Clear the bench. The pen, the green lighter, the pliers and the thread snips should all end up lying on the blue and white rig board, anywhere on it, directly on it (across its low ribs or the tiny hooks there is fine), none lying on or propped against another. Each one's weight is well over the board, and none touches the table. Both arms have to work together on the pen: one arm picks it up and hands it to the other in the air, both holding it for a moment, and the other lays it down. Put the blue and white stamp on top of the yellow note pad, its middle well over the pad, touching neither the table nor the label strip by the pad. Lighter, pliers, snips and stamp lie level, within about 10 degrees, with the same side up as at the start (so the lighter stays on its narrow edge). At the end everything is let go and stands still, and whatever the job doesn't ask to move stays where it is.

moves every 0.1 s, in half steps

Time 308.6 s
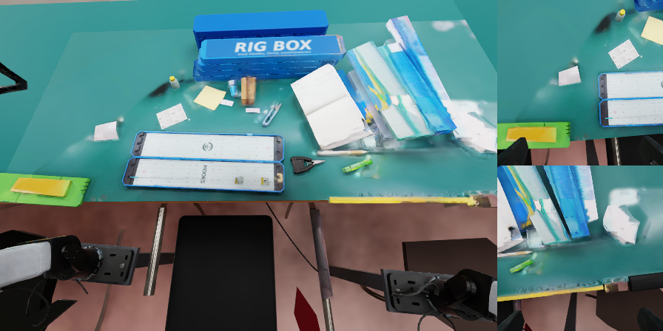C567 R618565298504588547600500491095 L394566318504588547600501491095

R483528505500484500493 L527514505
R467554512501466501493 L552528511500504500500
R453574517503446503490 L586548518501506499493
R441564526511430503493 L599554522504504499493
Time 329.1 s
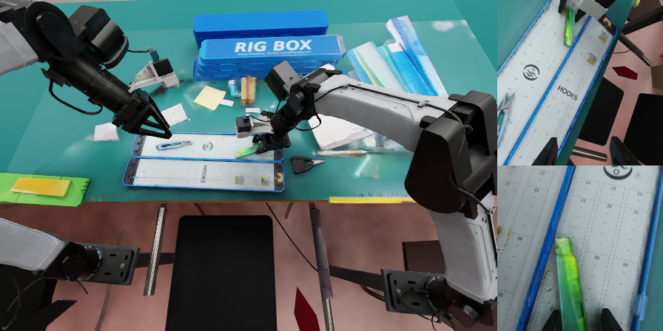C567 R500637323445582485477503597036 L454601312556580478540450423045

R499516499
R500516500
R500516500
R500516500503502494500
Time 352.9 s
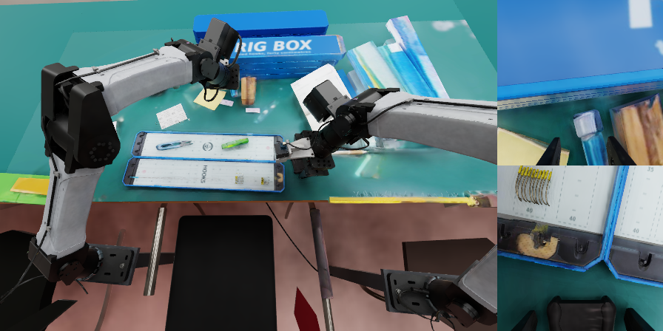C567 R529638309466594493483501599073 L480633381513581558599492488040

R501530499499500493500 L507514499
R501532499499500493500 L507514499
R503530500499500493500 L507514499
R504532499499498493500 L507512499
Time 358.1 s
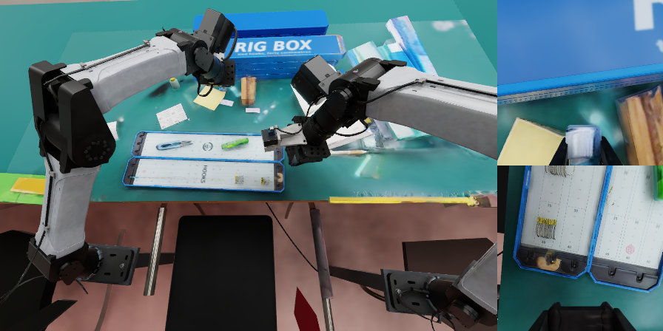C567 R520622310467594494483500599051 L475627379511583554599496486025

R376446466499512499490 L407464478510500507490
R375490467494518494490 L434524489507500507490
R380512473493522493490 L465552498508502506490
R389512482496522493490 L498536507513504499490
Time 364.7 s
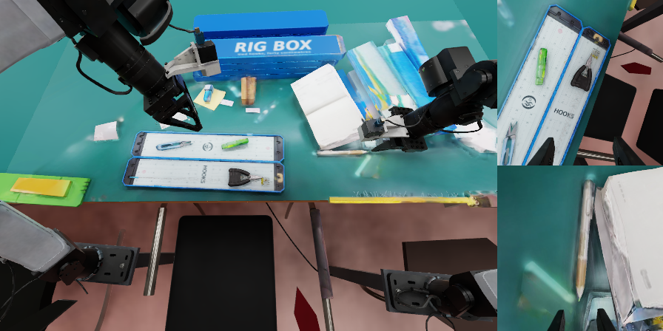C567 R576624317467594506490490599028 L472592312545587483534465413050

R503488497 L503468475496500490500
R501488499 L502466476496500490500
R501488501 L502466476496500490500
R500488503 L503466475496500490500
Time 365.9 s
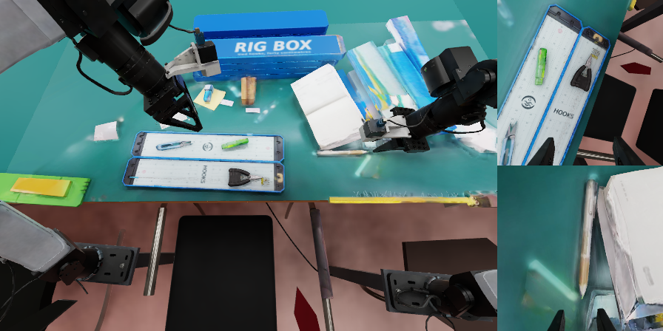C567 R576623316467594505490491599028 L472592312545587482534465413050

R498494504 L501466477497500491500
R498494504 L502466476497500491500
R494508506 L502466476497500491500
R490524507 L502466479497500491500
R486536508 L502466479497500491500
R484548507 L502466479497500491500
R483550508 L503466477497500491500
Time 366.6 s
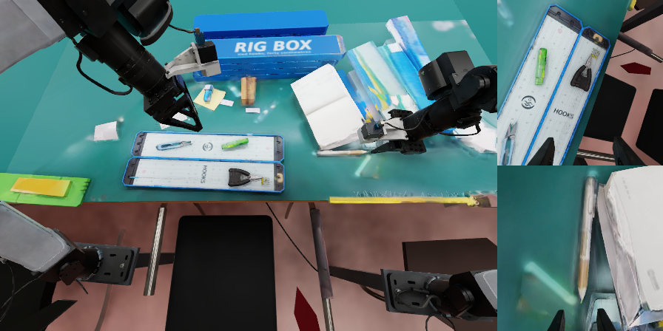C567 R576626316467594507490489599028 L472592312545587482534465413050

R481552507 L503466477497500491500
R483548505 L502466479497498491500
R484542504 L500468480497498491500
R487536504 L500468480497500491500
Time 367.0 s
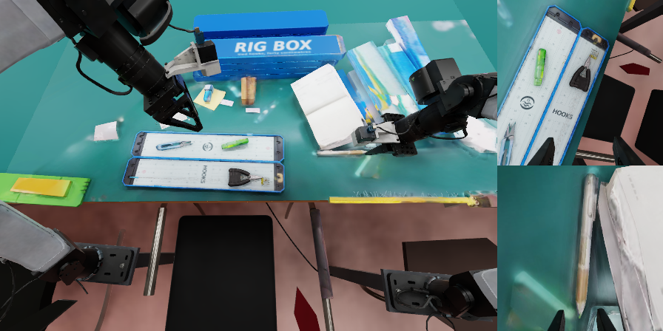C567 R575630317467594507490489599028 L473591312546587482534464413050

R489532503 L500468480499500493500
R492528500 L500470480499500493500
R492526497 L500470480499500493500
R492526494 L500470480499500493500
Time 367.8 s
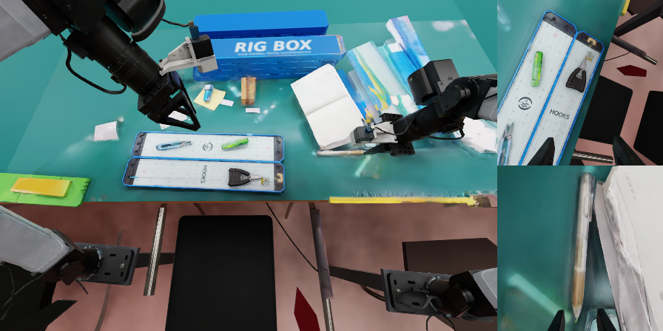C567 R574631318467594509490488599028 L473588310548586483533464413050

R492524494 L500492492
R492524494 L502496493
R492524494 L500498494
R494522494 L500498494
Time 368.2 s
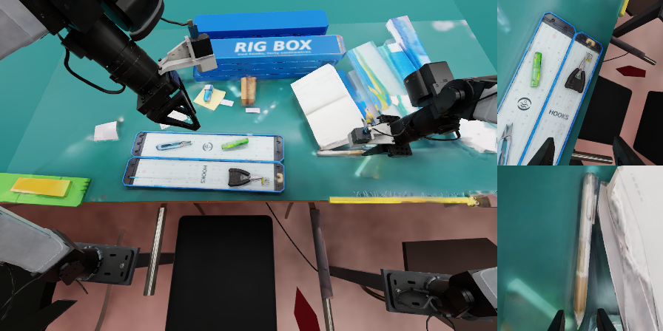C567 R573633317467594507490489599028 L473588310549586483532464413050

R497514497 L500498494
R500504500 L500498494
L500498494
L500498494
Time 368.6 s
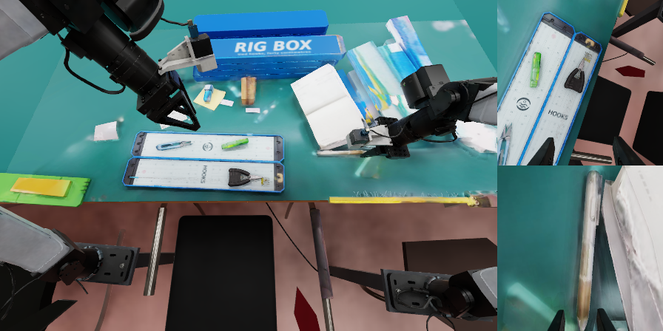C567 R573634317467594506491490599028 L473588310549585482532463413050

L500498494
hold
hold
R499510501
R499518501
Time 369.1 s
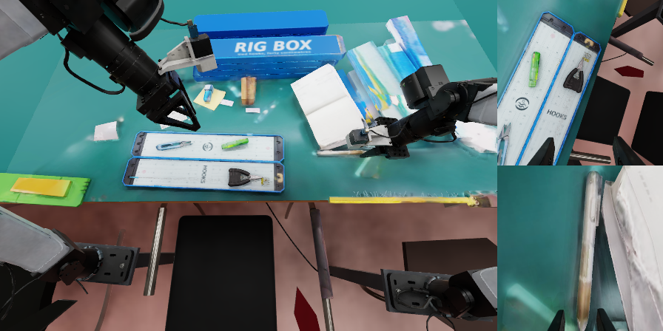C567 R573634317467594506491490599028 L473587310549585482533463413050

R497524503
R497526503
R498520504
R498516504
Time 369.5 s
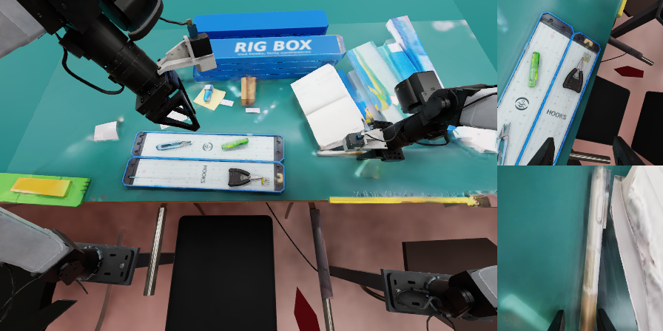C567 R572638317467594506491491599028 L473587309549585482532463413050

R500512506
R498512504
R498510504
R498510504
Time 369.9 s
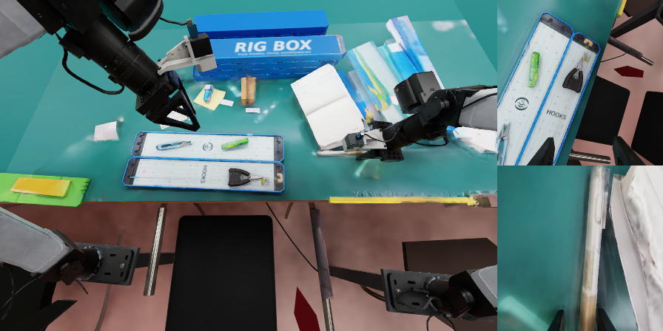C567 R572638317467594506491491599028 L473587309549585482532463413050

R500510503
R498510504
R500512503
R500510503
R500512503
R498510504
R500512503
R500510503501498499472
R500510503501498499472
R500512500499498499490
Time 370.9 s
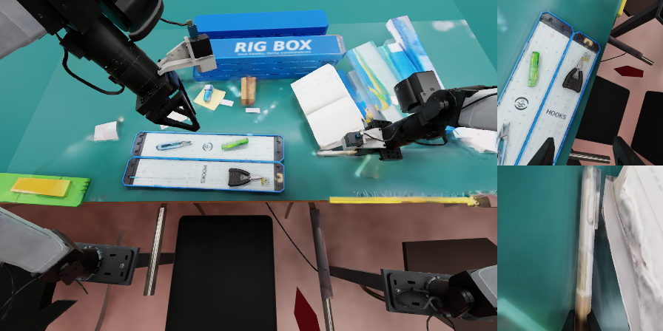C567 R572638318466594508491489599011 L473587309549585482532463413050

R502512496499498499490
R502512496496498498490
R502480493
R502448490
R503404489
R503366492
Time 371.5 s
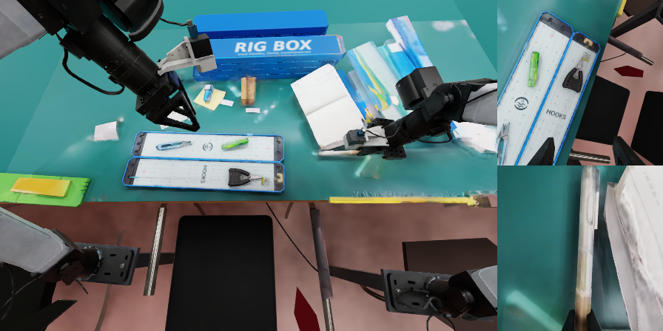C567 R572633317467594505492492599011 L473587309549585482532463413050

R480336491517494503490
R459330481527492505490
R413368473537488506490
R382404478545486510490
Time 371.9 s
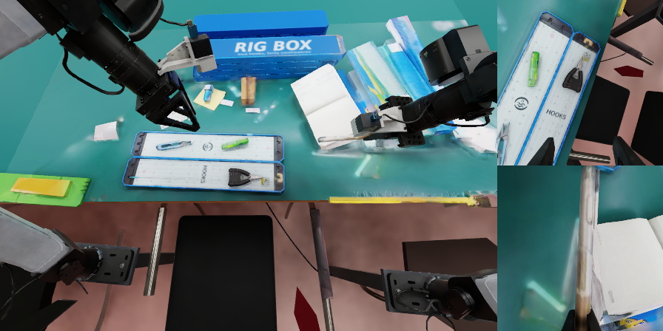C567 R562610315463591516485477596011 L473587309549585482532463413050

R359442491555486511490
R356464508563490514490
R352462528573494519490
R349446542581496524490
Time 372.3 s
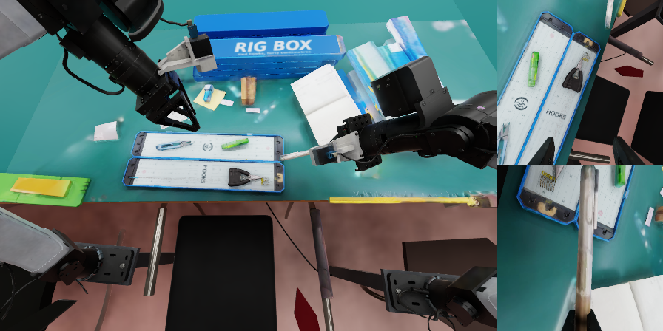C567 R538611308456585530473456585010 L473587309549585482532463413050

R346430550584498527490
R343420553583500529490
R355422553573502527490
R366438548562504524490
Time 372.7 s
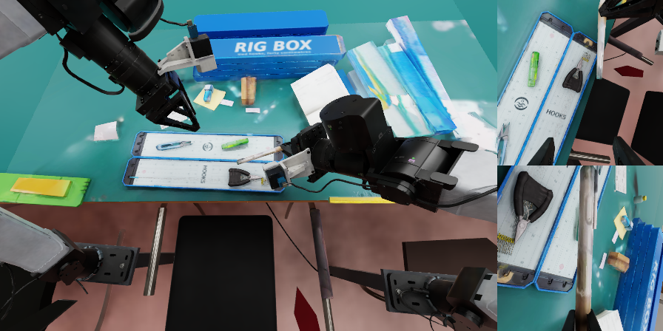C567 R515607308447569549470431566010 L473587309549585482532463413050

R387444544548508521490 L510518499
R396434541536510521490 L520536495
R409424540531510521490 L534556492
R421424536524510519490 L544562497
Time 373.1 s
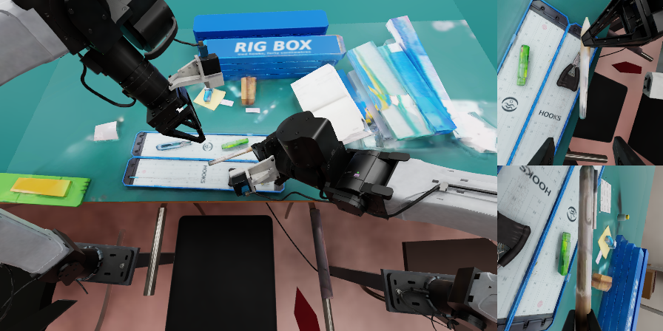C567 R499608309444561556470423556010 L474593306547585478533460414050

R444438528518510516490 L547554505507496496500
R458452526514510514490 L544546511510496493500
R475458523511510512490 L536532518511496495500
R484458524510508513490 L531528518510496496500
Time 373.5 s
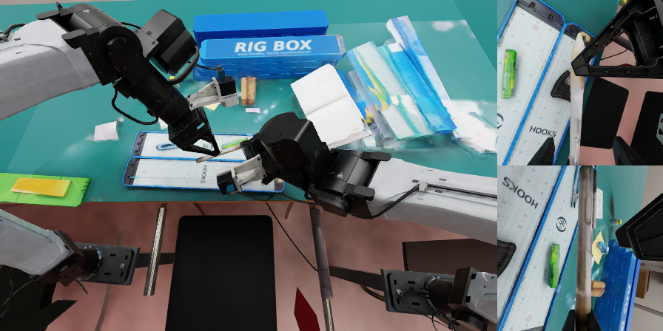C567 R492606310444559558472420554010 L480603303548585477532459414050

R487456524510508513491 L522516520510496496500
R488456522510506513491 L512512519507496499500
R488456522511506512491 L505508517506496500500
R488456522511506512491 L502506517507498502500
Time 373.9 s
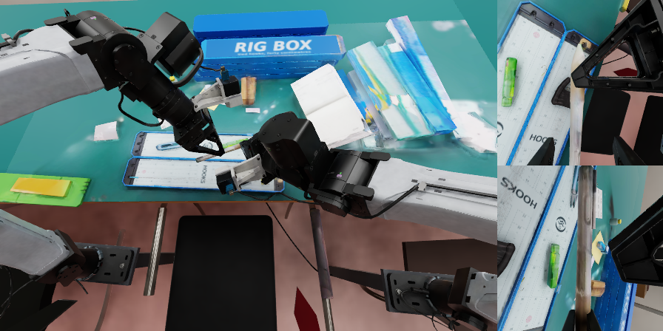C567 R492606310444559558473420554010 L482604304549584479532460414050

R488456522511506512491 L503506514507498502500
R488456522511506512491 L503508514506498503500
R488456522511506512491 L501508513506498503500
R488460520511506512491 L501508513
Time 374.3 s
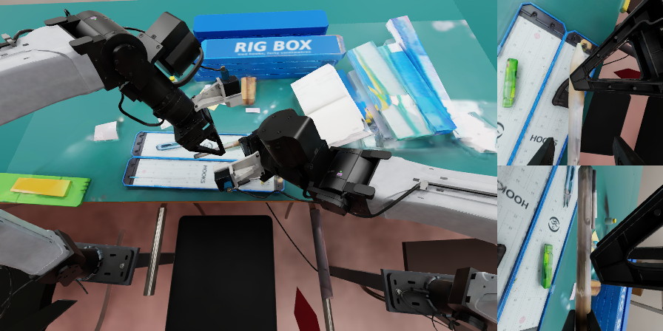C567 R492603311444556561475418552010 L482604304549584479532460414050

R491472514508504509491 L501506513
R497486508503502506491 L501506513
R498494504 L501506513
R498494504 L501506513
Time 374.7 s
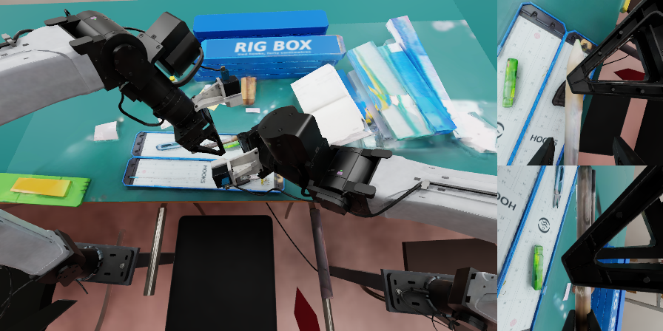C567 R491601312443554562478417551010 L482604304549585479532460414050

R498494504 L501506513
R498494504 L501506513
R497494503 L501506510
R500496503 L503504509
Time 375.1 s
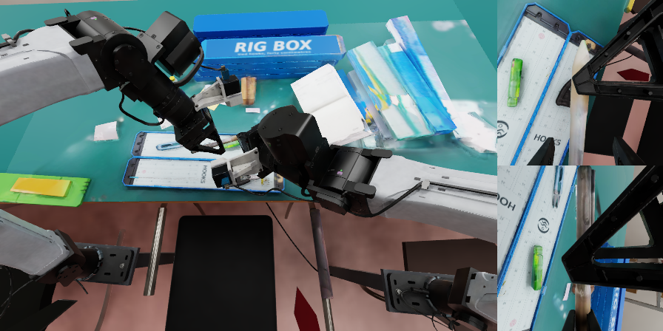C567 R491601312443553562478417551010 L482604305549585481533462413050

R500496503 L503504506
R500496503 L501504504
L501504504
L501504504
L501504504
L501504504
L501504504
L503504503
L503504503
L501502501
L501502501
hold
L501502501500500500460
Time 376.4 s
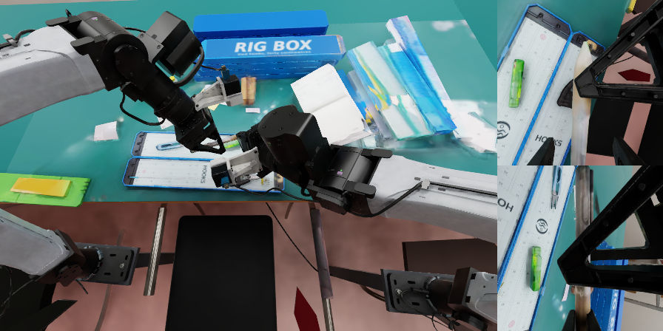C567 R491600312443553563478417551010 L482604306549585482533463413041

L501502501500500500460
L501502501500500500468
L504498496497502497488
L506498494496500496491
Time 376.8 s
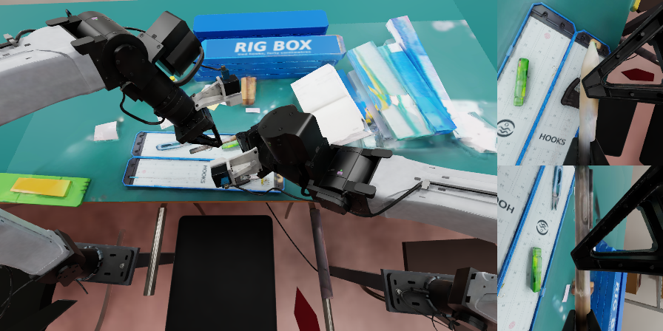C567 R490600312442553562478417551010 L482605307547586483533465413010

L506498494496500496491
L506498494496500496492
L506498494
L506498494
L506498494
L504498496
L504498496
L504498496
L504498496
L504498496
R500500500501500499531 L504498496
R500500500501500499531 L504498496
R500500500501500499522
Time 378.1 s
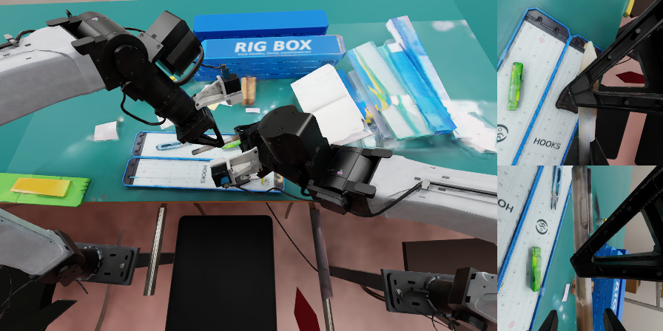C567 R491600312442553562479417551039 L483604306551584481532461414010

L496504501
L491506503503500506492
L491506503503500506492
R519486479 L491506503503500506492
R539470460 L491506503503500506492
R569452437 L467514501504502507492
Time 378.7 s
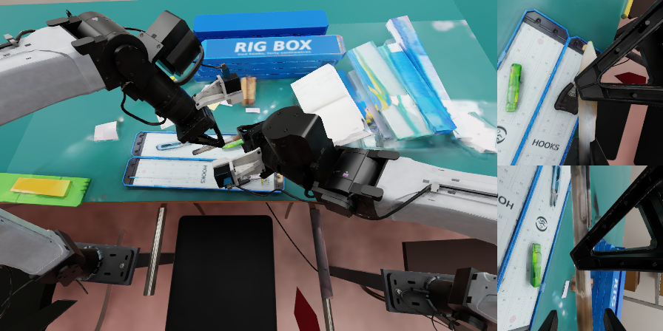C567 R494598311443552563479416550039 L483604306551584480532460414010

R591442419 L445522500507504507492
R595450420 L410528498515512507492
R595470429496500496500 L387518503528520503492
R586498443492500491500 L364514508545530501492
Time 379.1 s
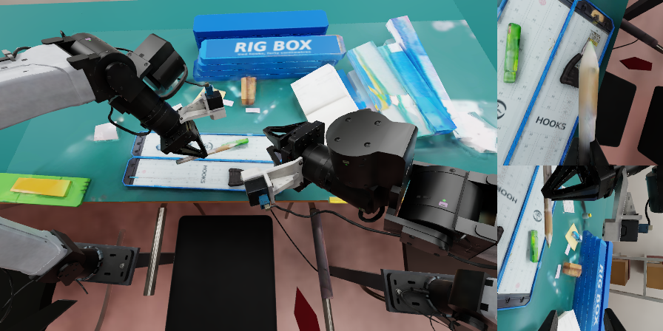C567 R505585301440547565483413547039 L472611303546586478532460414010

R578516451490500490500 L356520508555542503492
R553526466490500490500 L364546508558546506492
R533530477490500490500 L378566511558548508492
R519532485492498491500 L413582514549544508492
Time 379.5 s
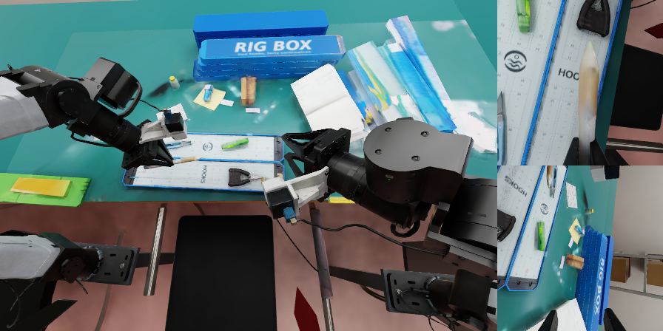C567 R513583296441548565482414548039 L448621301543590489516481403010

R516532488492498491500 L442586520545540507492
R513528488493498493500 L471574525537530504492
R513526488493498493500 L485562531532520502492
R512526489494498494500 L494548531524512502492
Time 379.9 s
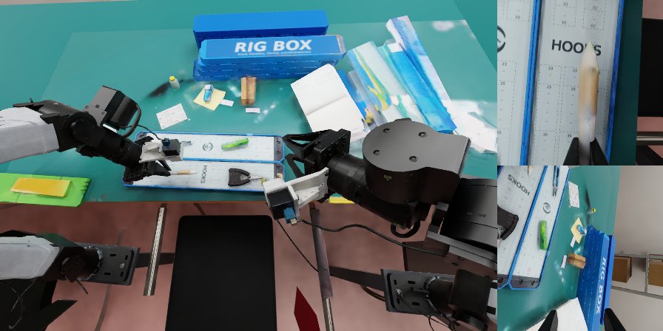C567 R513583296441549564481414548039 L444632301541591494503492400010

R512524489494498494500 L494544528518506502492
R512524489494500494500 L494534522513504502492
R512524489494500494500 L493528518510502502492
R512524489494498494500 L493516518508502503492
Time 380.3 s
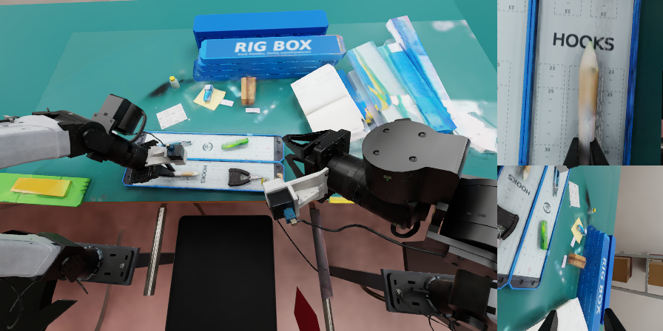C567 R513584296441549564481415548039 L444638303541591497501497400010

R513524490494498494500 L491510514507502504492
R512524489494498494500 L490504510504502504492
R512524489494498494500 L488504508504500504492
R512524489494498494500 L487504507503500506492
